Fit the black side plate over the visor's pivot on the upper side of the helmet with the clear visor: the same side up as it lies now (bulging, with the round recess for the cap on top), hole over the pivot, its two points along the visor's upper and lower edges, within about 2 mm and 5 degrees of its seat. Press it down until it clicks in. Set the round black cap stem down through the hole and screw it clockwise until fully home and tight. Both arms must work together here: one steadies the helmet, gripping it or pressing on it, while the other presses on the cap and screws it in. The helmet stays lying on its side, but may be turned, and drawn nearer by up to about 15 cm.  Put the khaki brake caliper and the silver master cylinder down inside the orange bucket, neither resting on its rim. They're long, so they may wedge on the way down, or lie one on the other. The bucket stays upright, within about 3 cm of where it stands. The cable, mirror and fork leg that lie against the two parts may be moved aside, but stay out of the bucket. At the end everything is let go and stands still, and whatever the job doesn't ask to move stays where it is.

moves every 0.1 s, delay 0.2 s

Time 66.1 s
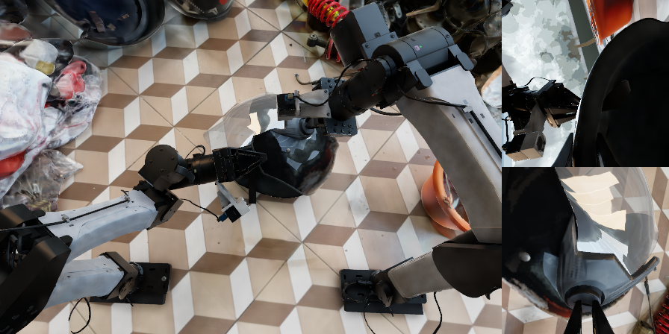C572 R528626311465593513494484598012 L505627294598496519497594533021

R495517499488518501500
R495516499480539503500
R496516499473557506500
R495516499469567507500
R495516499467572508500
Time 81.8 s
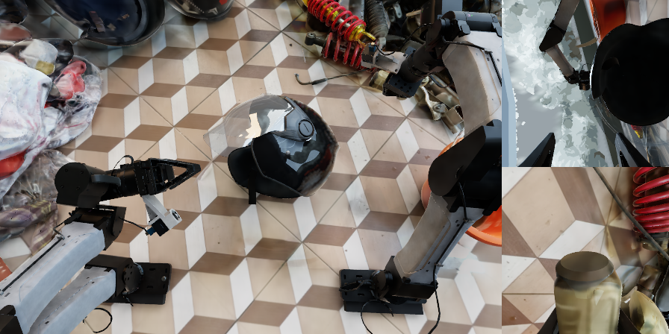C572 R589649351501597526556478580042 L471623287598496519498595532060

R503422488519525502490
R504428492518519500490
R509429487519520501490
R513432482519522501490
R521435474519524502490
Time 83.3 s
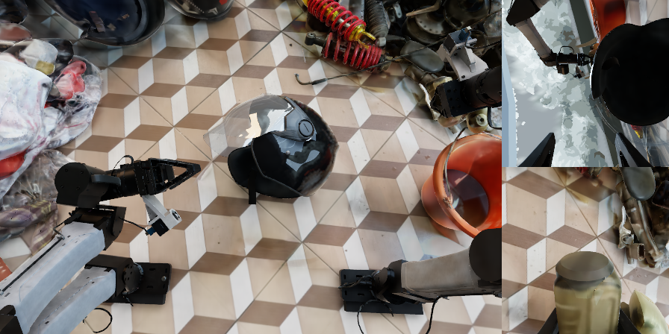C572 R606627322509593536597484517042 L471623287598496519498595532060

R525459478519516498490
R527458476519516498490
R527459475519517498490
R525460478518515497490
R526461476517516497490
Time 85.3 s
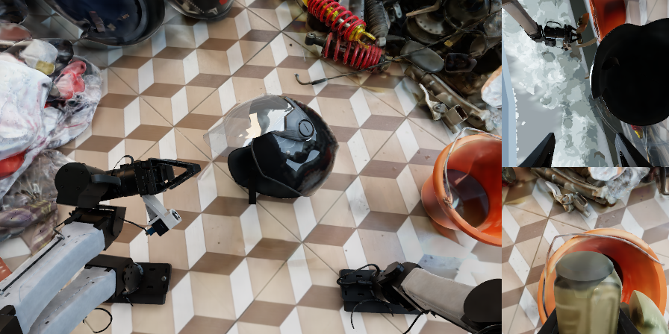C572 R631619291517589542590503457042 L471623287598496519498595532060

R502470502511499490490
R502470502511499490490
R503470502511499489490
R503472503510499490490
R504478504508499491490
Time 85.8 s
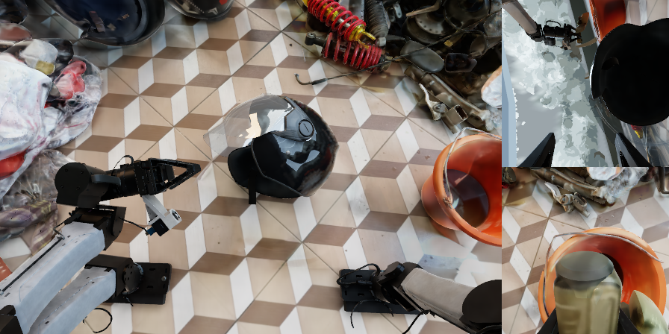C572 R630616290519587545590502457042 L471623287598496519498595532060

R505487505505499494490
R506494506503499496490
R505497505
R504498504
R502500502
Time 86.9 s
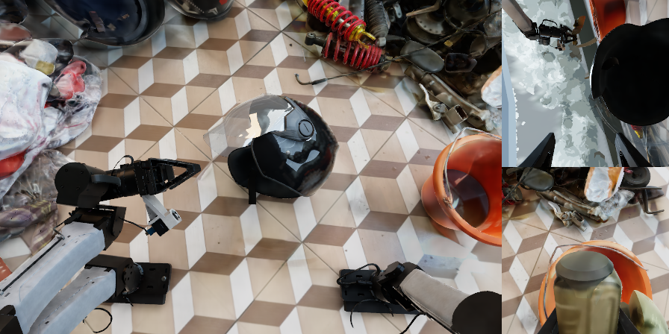C572 R631614292525583551591499458042 L471623287598496519498595532060

R498543499
R500536500502501498490
R502530502504501496490
R503531503504501496490
R503533503504501496490
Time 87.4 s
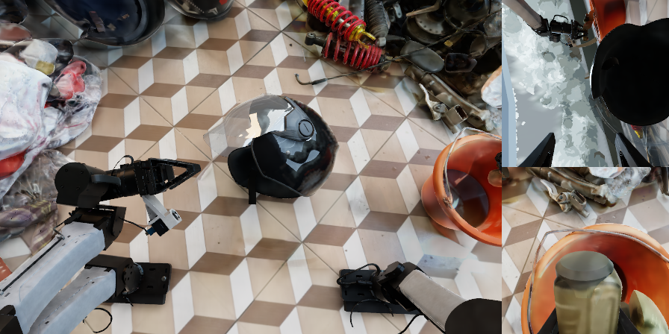C572 R630634291522585548591500458042 L471623287598496519498595532060

R503528503503501497490
R503529503503501497490
R504526504504501496490
R504526503503501497490
R502516502503501497490
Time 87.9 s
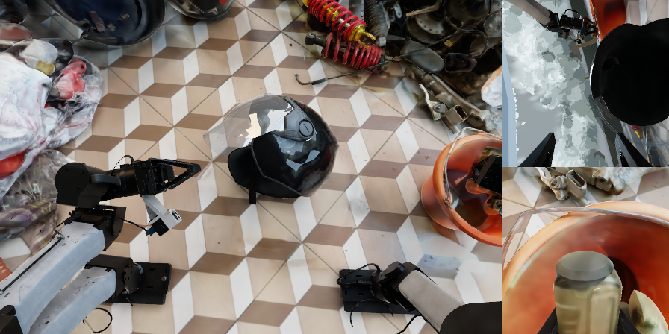C572 R630649291522585549591500458042 L471623287598496519498595532060

R503512503502501498490
R504511503502501498490
R502512502
R500515500
R500516499
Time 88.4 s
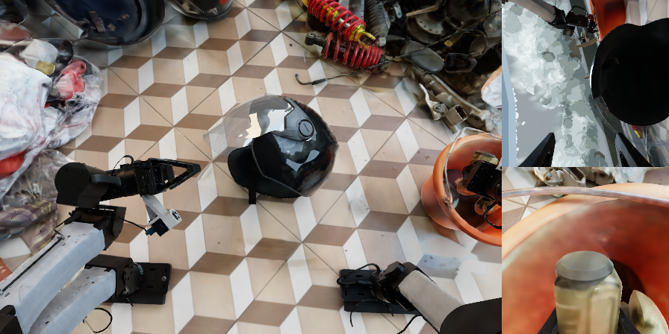C572 R631653291525583551591499458042 L471623287598496519498595532060

R500516499
R500515499
R500514499
R500513499
R500512499
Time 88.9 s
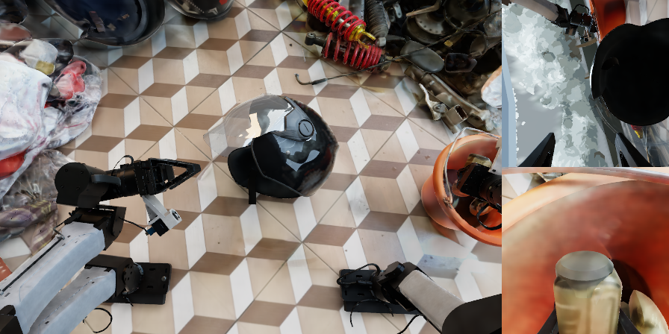C572 R631658291525583551591499458042 L471623287598496519498595532060

R499510499
R499507499
R499506499
R499506498
R498506498
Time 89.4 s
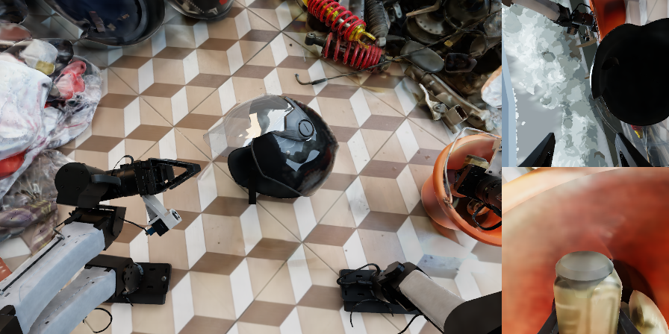C572 R631659292525582551591498458042 L471623287598496519498595532060

R498507498
R498506498
R499504498
R500502499
R499502499
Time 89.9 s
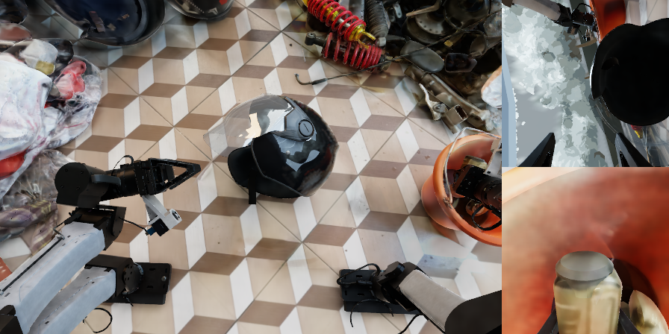C572 R631660291525583551591499458042 L471623287598496519498595532060

R499502499
R499502498
R500502498
R499502498
R499502498
R499502498
R499502498
R499502499
R499502499500500500523
R499502499500500500523
R499502499500500500521
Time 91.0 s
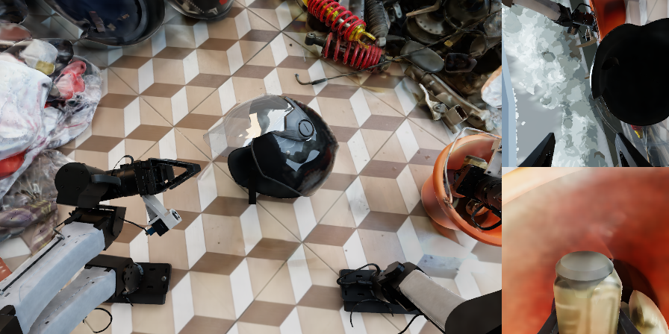C572 R631660292525582551591499458042 L471623287598496519498595532060

R495506495497500503500
R495506493497500503500
R495506493497500503500
R495506493497500503500
R494497491497500502500
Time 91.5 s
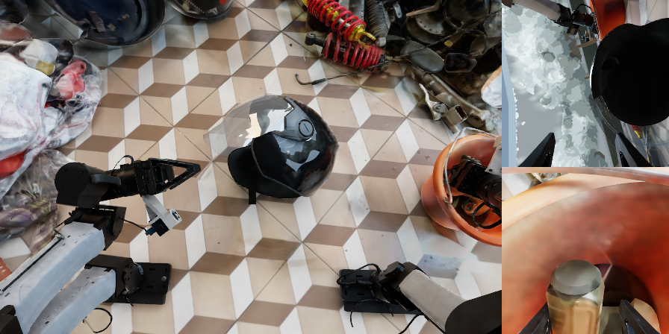C572 R632659293526581553591498458064 L471623287598496519498595532060

R493487488497500502500
R495476486
R498468487
R499456489
R494450490
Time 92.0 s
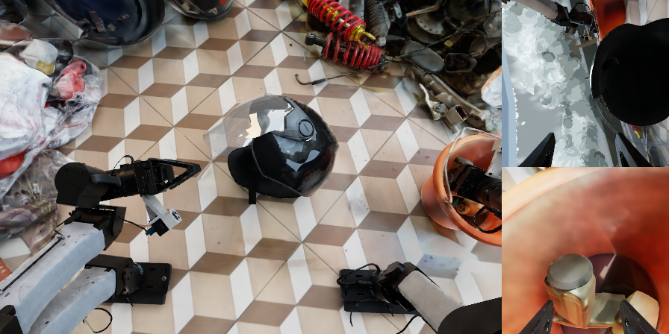C572 R630653289526582551590498457064 L471623287598496519498595532060

R491446494
R490446497498499503500
R491466513494494503500
R492487526490489503500
R493505530488487504500
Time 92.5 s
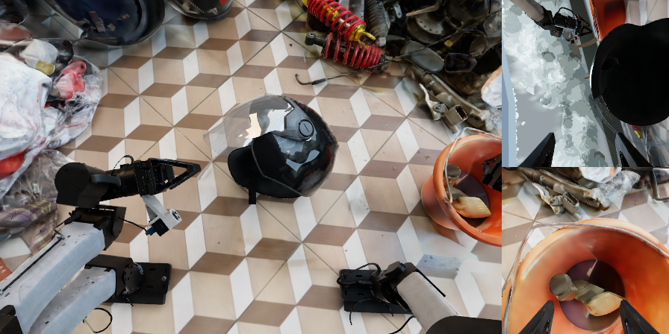C572 R631631289530579553590495457064 L471623287598496519498595532060

R497513533488487503500
R500509535489488500500
R502506543491487498500
R501505534493489498500
R501507532493489499500
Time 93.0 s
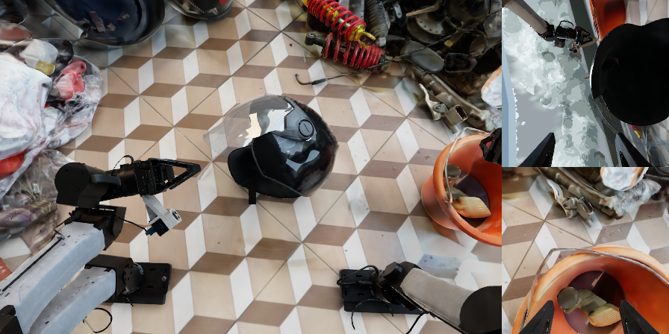C572 R631633304521586546596491473064 L471623287598496519498595532060

R502507534492489499500
R502507543491487498500
R500509534492489499500
R499511532491488500500
R499511533491488500500
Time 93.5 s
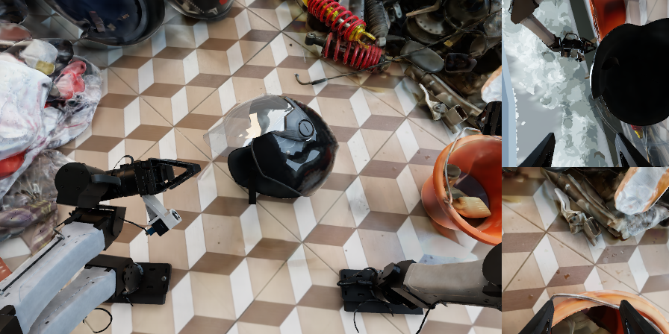C572 R634636320518589541598486487064 L471623287598496519498595532060

R500510542491486499500
R496513531491488500500
R496518528490488500500
R497520528488487500500
R499520536488486499500
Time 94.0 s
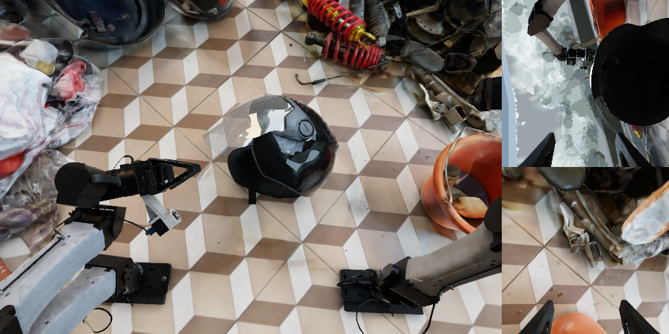C572 R636637333516591538599483500064 L471623287598496519498595532060

R497534530486485500500
R494546519484484502500
R494549510483485502500
R494536505487489502500
R493532502489490502500
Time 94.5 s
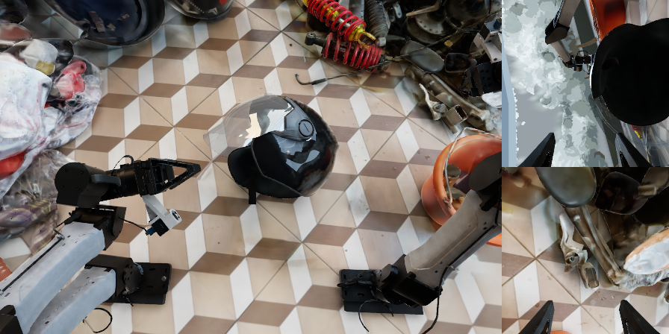C572 R639647347514594530596480518064 L471623287598496519498595532060

R491527500491491502500
R493527502492492502500
R493530502492493502500
R492529502492493503500
R492525501493494503500
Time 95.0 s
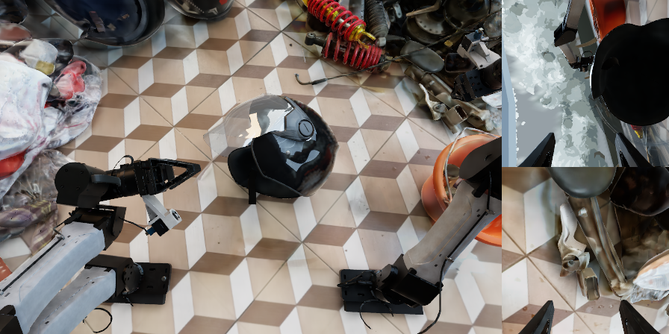C572 R640655348513597523594481527064 L471623287598496519498595532060

R492521502494494502500
R491520500494495502500
R491520500494495502500
R491521501494495503500
R492520501495496503500
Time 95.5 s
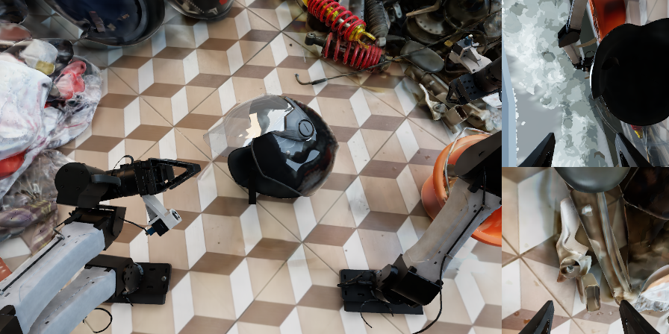C572 R641659349513597521593481531064 L471623287598496519498595532060

R491518500495497503500
R490515498495497503500
R490514498495498503500
R490514498495498504500
R490514498496498504500
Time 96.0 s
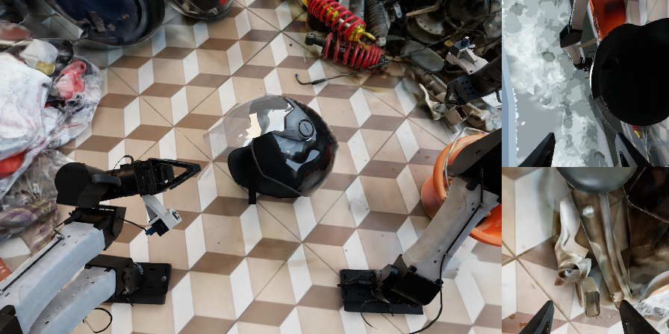C572 R641660349513597520592481533064 L471623287598496519498595532060

R491513498496498503500
R493509497497499503500
R495505498
R497504499
hold
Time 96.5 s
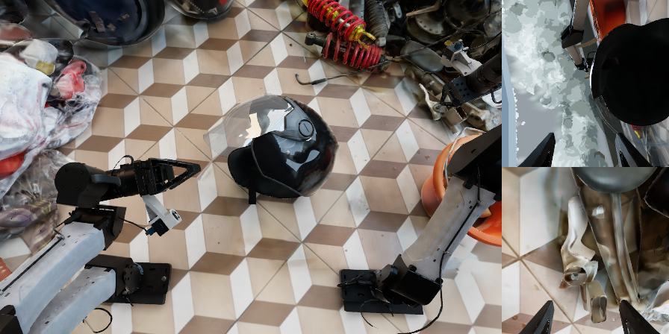C572 R639664349510598516592485535064 L471623287598496519498595532060

R500497502
R501495503
R501496502
R501498501
hold
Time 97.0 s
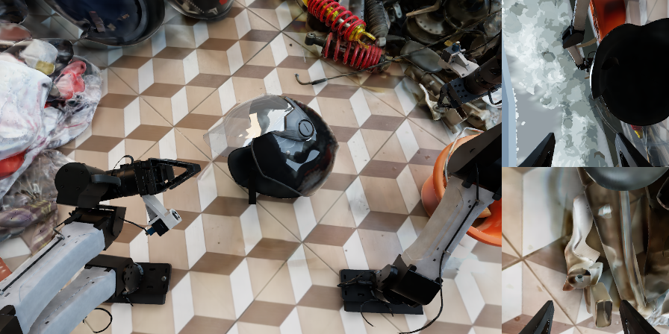C572 R639664349509598516592485535064 L471623287598496519498595532060

hold
R500510500499500500505
R499521501498501501505
R499528502497501501500
R499528505
R499524505
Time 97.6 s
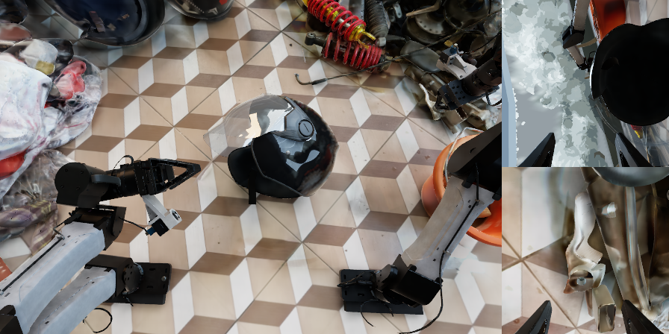C572 R638668349508599515593487536068 L471623287598496519498595532060

R499524504
R501520504
R502519504
R501516503
R501516502
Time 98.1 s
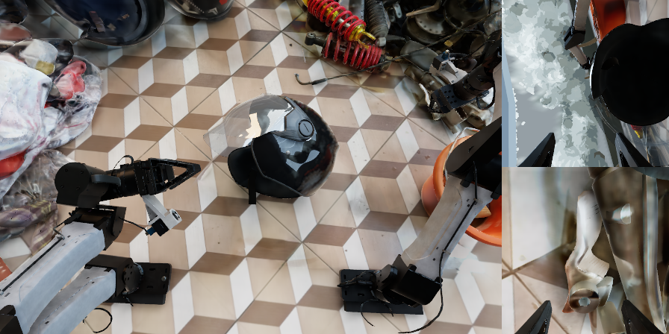C572 R638674350508599514593487536068 L471623287598496519498595532060

R501515502
R501517501
R501518501
R500517500
R500513500
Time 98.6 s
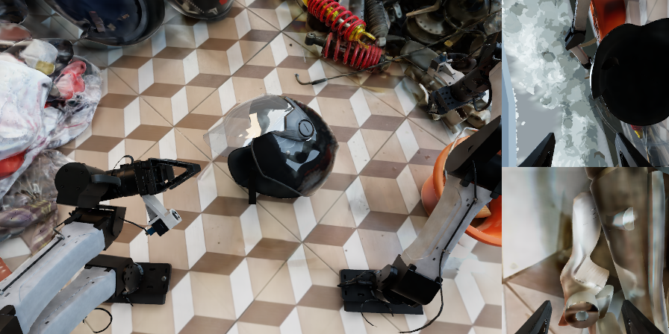C572 R638677351508599515592487536068 L471623287598496519498595532060

R500510500
R500509500
R500509499
R500508499
R500508499
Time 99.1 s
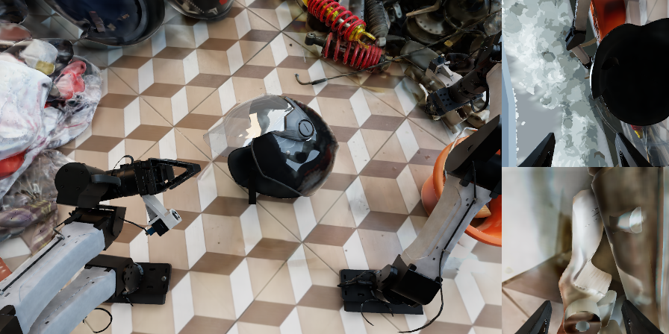C572 R639678351508599515593487535068 L471623287598496519498595532060

R500506499
R500504499
R500502499
R500502499
hold
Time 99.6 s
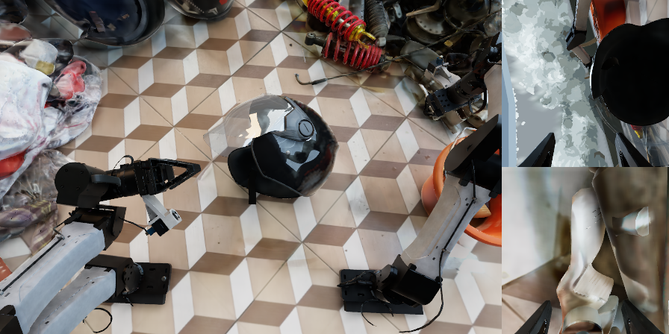C572 R638680351508599514593487535068 L471623287598496519498595532060

hold
hold
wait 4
R500499500500500501460
R500499500500500501460
R500499500500500501460
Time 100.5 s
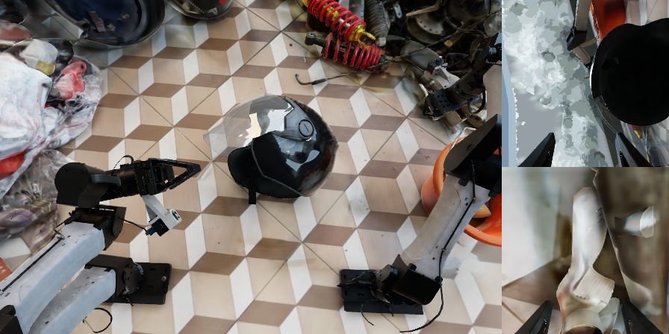C572 R639680351509599514593487535061 L471623287598496519498595532060

R500499500500500501460
R500499500500500501460
R500487500501500500490
R500475500502500499490
R501463500504502498490
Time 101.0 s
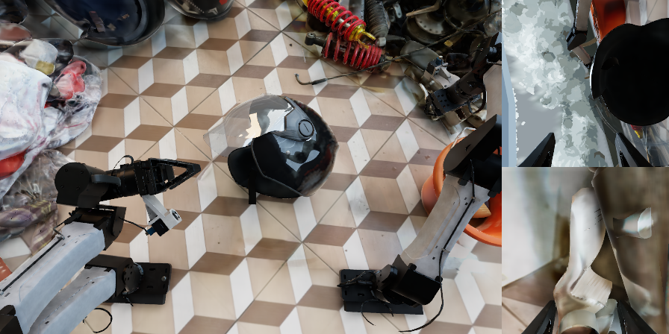C572 R638680351508599514593488535061 L471623287598496519498595532060

R502451502507505497490
R504438506512512495490
R505424509516518494490
R506425510516515493490
R505418509518518492490
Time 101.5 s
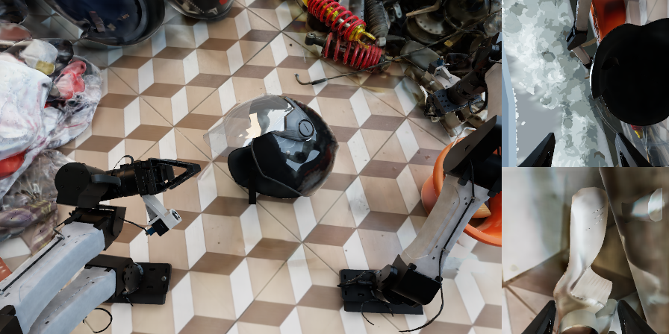C572 R637677349507599511596491528060 L471623287598496519498595532060

R510428513519514491490
R513420514521519489490
R513411509523520489490
R510425506519516491490
R510416503522517490490
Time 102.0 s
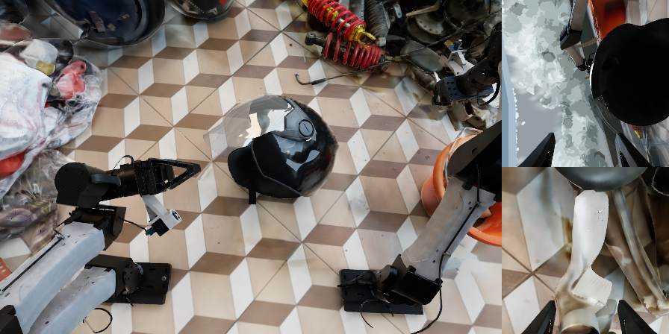C572 R636661349513597518599486507060 L471623287598496519498595532060

R509430505519513491490
R509422501521515491490
R508413501524518490490
R508422501521515490490
R506421492522517490490
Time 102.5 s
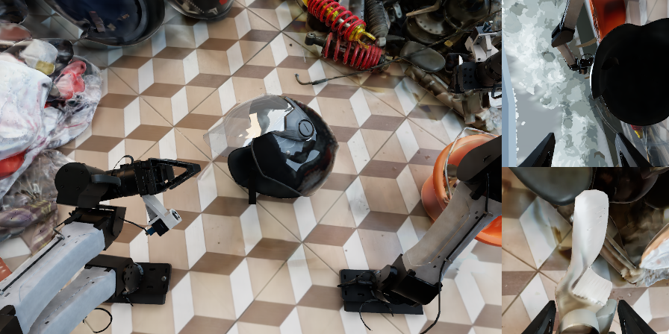C572 R637648347519595525598483490060 L471623287598496519498595532060

R505423483522519490490
R503435471519521492490
R504440466518521492490
R506447464517520492490
R508455477515515492490
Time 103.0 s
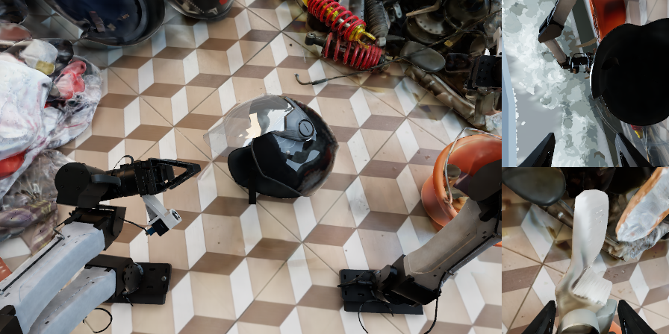C572 R635635337527592528593482469060 L471623287598496519498595532060

R507462471512515493490
R509466468512517493490
R507467459511518494490
R509462469512516492490
R509459469513516491490
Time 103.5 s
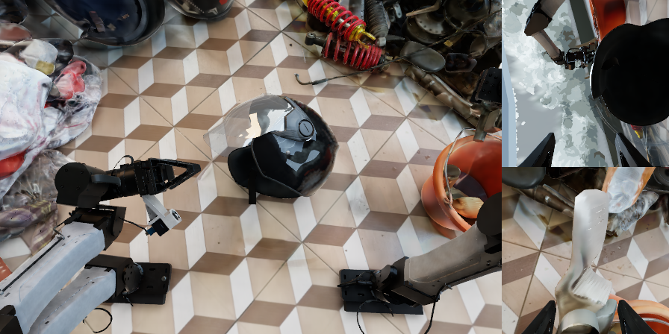C572 R633633322531592524586483452060 L471623287598496519498595532060

R507464465512516492490
R506470457511518493490
R508469466511515492490
R507469466511516492490
R506471464510516493490
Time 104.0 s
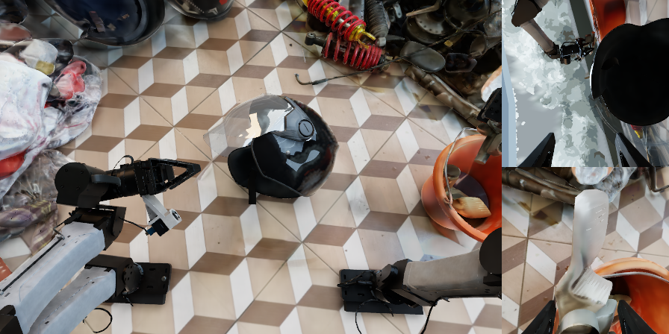C572 R632630308535591521577485438060 L471623287598496519498595532060

R505475458509517493490
R506475464509515493490
R506475468508514492490
R506476473508512492490
R506479475507511493490
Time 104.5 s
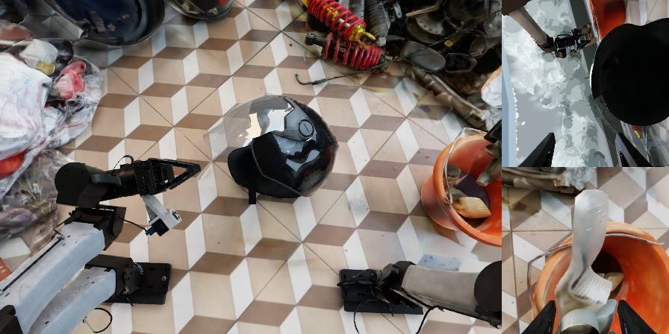C572 R631629296537591517568487428060 L471623287598496519498595532060

R506479476507510493490
R507479480507509492490
R507480483507508492490
R507480485507507491490
R507480487506506491490
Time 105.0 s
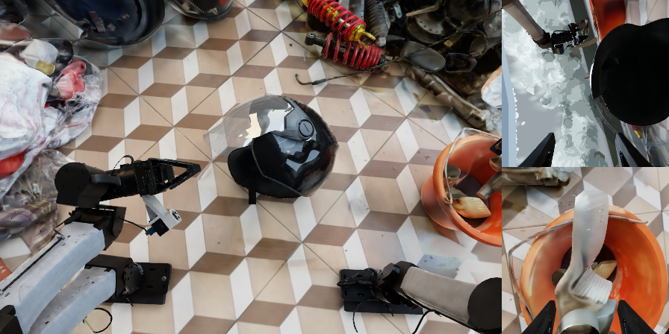C572 R630628288537592514560488421060 L471623287598496519498595532060

R507480487506506491490
R507480487506506491490
R507481488506506491490
R507481491506505491490
R508481494506504491490
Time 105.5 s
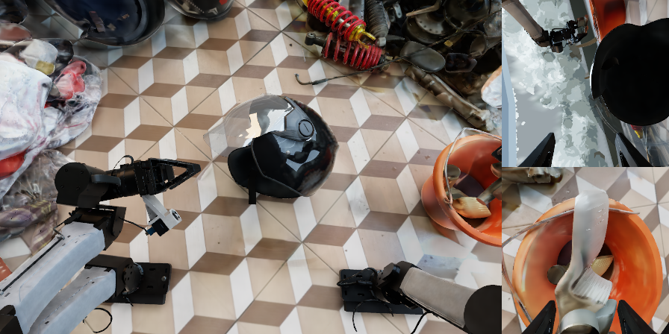C572 R630628285537592513558488419060 L471623287598496519498595532060

R508481495506503491490
R509481495506503491490
R508481495506503491490
R508483497506502492490
R506488500505501494490
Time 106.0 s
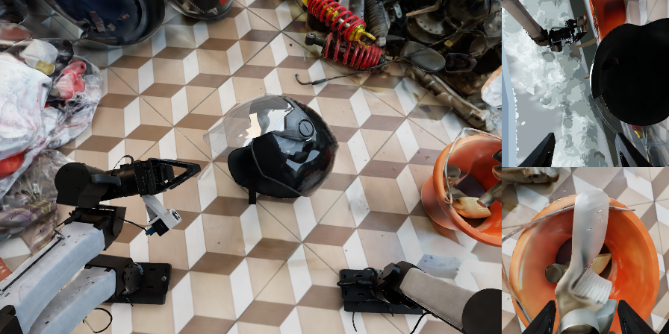C572 R630626283540591514556488418060 L471623287598496519498595532060

R505495503503501496490
R504500504
R502500503
R501500503
hold
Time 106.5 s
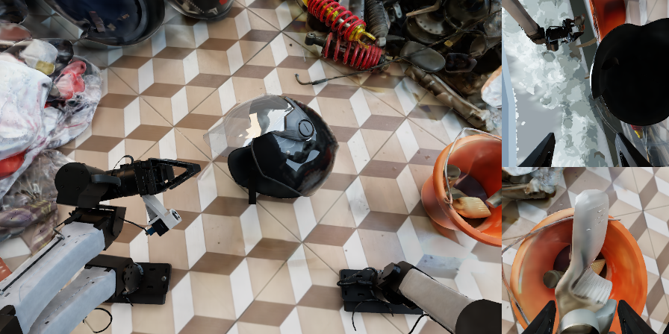C572 R632623283545588517554488416060 L471623287598496519498595532060

hold
hold
R500516501
R500531501
R499540500
R499539500
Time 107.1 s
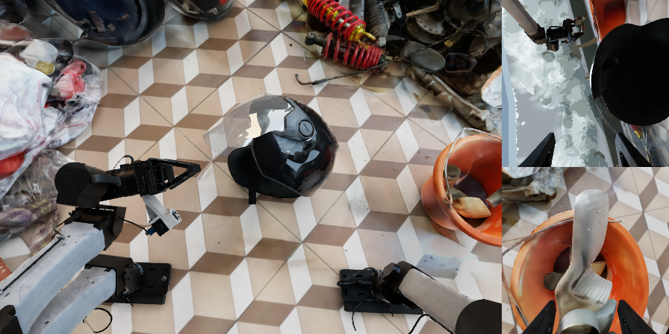C572 R632630283544589514554487417060 L471623287598496519498595532060

R502533503504500498490
R503527505505500497490
R503528506505500497490
R503526507505499497490
R503524505505500497490
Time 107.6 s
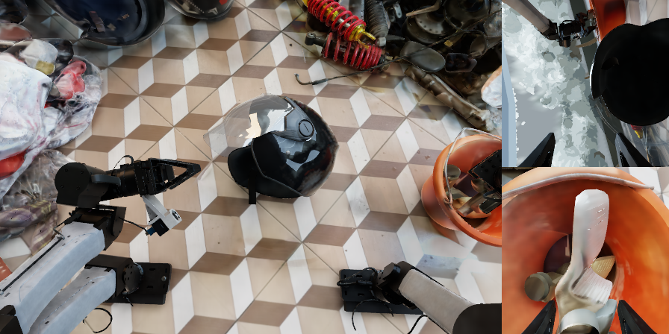C572 R631646282543590513554486417060 L471623287598496519498595532060

R503513505505500497490
R503509506505499497490
R503508506504499498490
R502507504503499499490
R501507503
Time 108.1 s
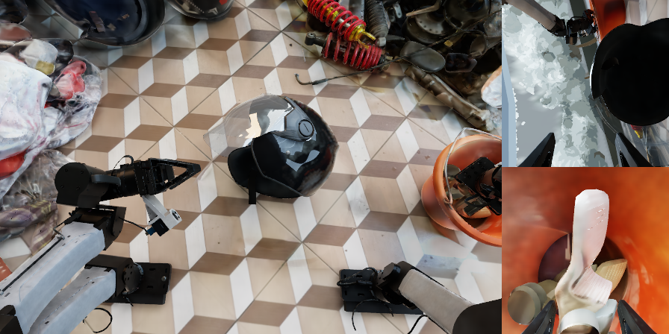C572 R632655282544588515554487417060 L471623287598496519498595532060

R500508502
R499510501
R499511500
R499511501
R500511502
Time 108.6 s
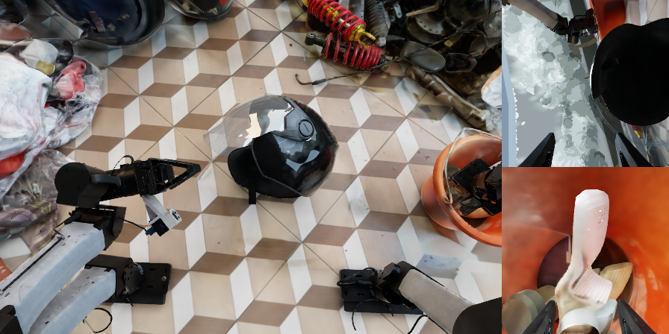C572 R632658282545588516553488416060 L471623287598496519498595532060

R499510501
R499508501
R498506501
R498505502
R498504501
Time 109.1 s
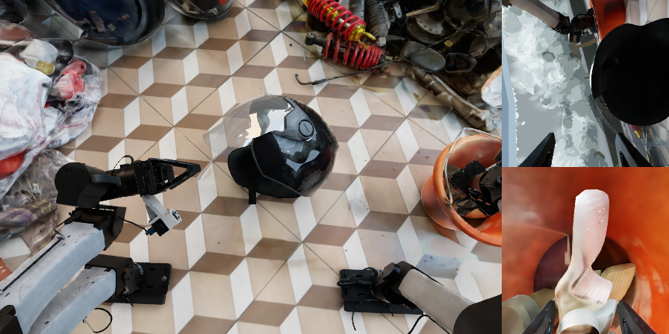C572 R632660282546587516553488416060 L471623287598496519498595532060

R497504501
R497504502
R497504501
R497504501
R497503502
R497502502
R497502501
